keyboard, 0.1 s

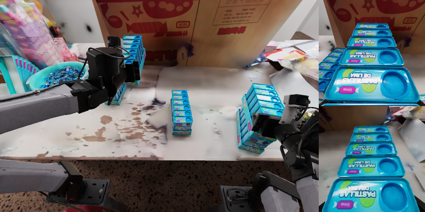R 389 395 293, 22 40 89, 97 2 -25, 92. L -136 276 473, 9 19 98, 100 -3 -8, 81. Camera 564, -2 74 67, 100 3 0

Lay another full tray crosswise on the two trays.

R> f2 L> d6 f8 s5 x18
